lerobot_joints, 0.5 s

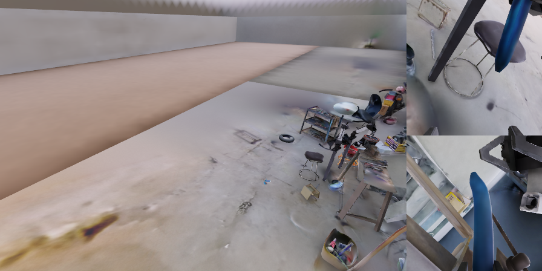R joints 105 109 23 36 61 -84, 71 1 699, 77 52 -37, -13 69 71, 19. L joints -14 131 26 -3 68 75, 108 123 628, -32 -88 -35, -85 11 51, 54. Camera 933 -3725 2513, -70 52 -49, 59 80 0
{"right_j1.pos": 104.9, "right_j2.pos": 109.2, "right_j3.pos": 23.0, "right_j4.pos": 35.7, "right_j5.pos": 60.9, "right_j6.pos": -83.8, "right_grip.pos": 21, "left_j1.pos": -13.6, "left_j2.pos": 130.6, "left_j3.pos": 26.0, "left_j4.pos": -2.6, "left_j5.pos": 68.4, "left_j6.pos": 75.3, "left_grip.pos": 58}

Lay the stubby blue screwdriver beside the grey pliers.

{"right_j1.pos": 97.6, "right_j2.pos": 85.5, "right_j3.pos": 25.4, "right_j4.pos": -10.3, "right_j5.pos": 51.3, "right_j6.pos": -63.5, "right_grip.pos": 0, "left_j1.pos": -13.2, "left_j2.pos": 129.2, "left_j3.pos": 24.8, "left_j4.pos": -1.9, "left_j5.pos": 68.5, "left_j6.pos": 75.0, "left_grip.pos": 58}
